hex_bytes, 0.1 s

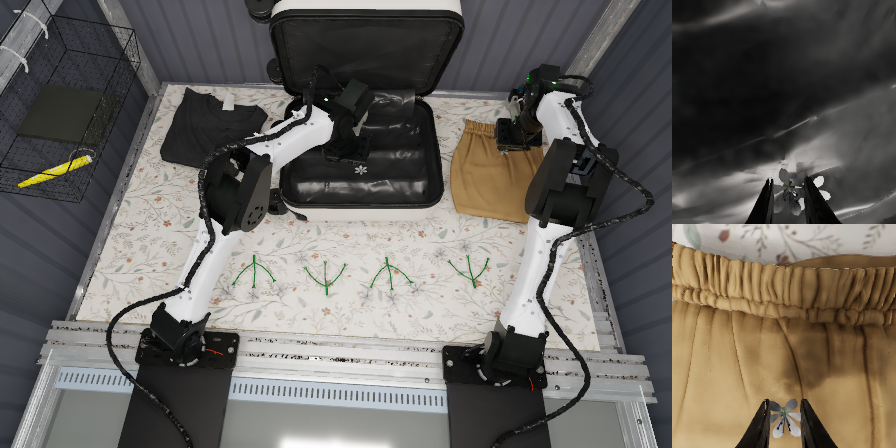R 428 813 653, 0 96 28, 100 2 -6, 22. L 48 805 612, 26 92 29, 94 -17 -31, 22. Camera 862, 0 88 47, 100 0 0

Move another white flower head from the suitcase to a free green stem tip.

8097F67F38067E4800CD6800800800800800800CDE
